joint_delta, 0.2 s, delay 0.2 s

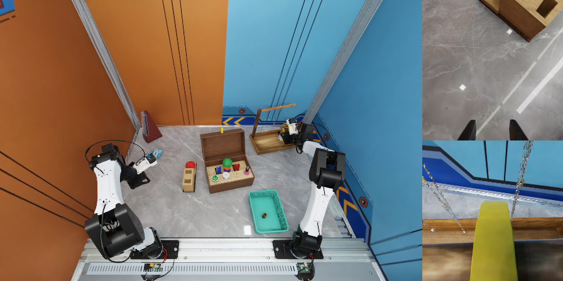R joints -15 131 93 3 -23 -15, 608 -394 78, 83 19 -52, 22 -97 -1, 33. L joints 27 79 72 -77 24 77, 250 359 173, 27 -32 -91, -77 -64 0, 31. Camera -127 59 879, 65 1 -76, 0 -100 -1

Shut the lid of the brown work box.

R473375388490483488501 L500500500500500500501
